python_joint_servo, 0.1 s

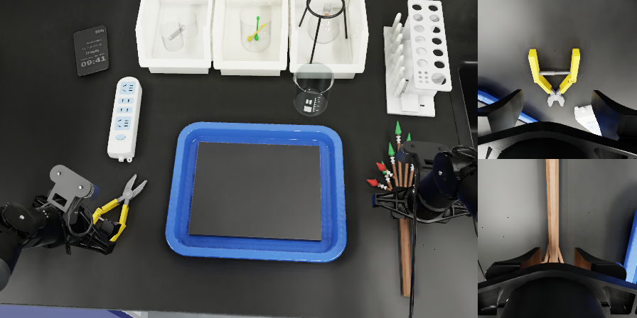R joints 10 95 -57 2 56 13, 289 -256 52, 7 3 -100, 8 100 4, 43. L joints 16 77 -34 -31 36 67, 268 314 62, 47 -25 -85, 48 87 1, 86. Camera -7 10 850, 45 5 -89, 4 -100 -4
right.servo_j([0.170, 1.651, -1.003, 0.033, 0.984, 0.232])
right.gripper.move(0.043)
left.servo_j([0.282, 1.347, -0.593, -0.548, 0.630, 1.166])
left.gripper.move(0.086)

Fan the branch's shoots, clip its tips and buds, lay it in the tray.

right.servo_j([0.172, 1.621, -1.006, 0.032, 1.068, 0.228])
right.gripper.move(0.042)
